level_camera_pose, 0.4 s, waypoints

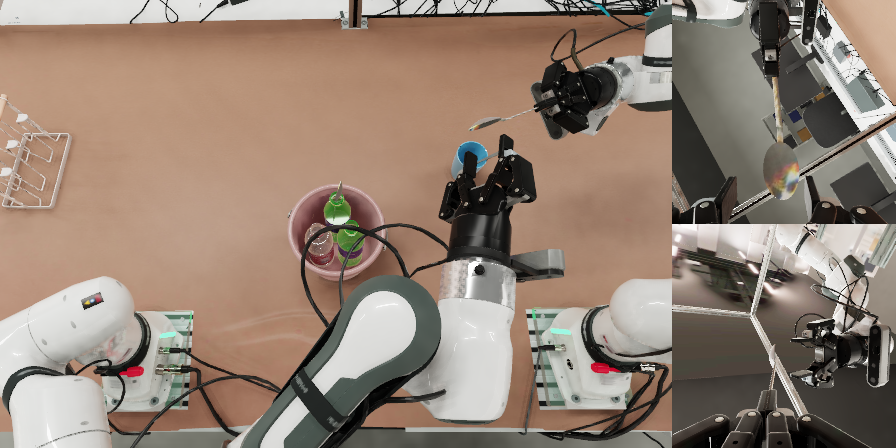R 331 568 395, -80 -38 -47, 38 29 -88, 3. L 207 511 281, 21 5 98, -52 85 7, 59. Camera 1027, -1 95 32, 100 2 0
R583642349420462453538529412003 L552628320521505598448585507059

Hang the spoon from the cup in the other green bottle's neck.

R583642349420462453538529412000 L553630332523503597455589508059
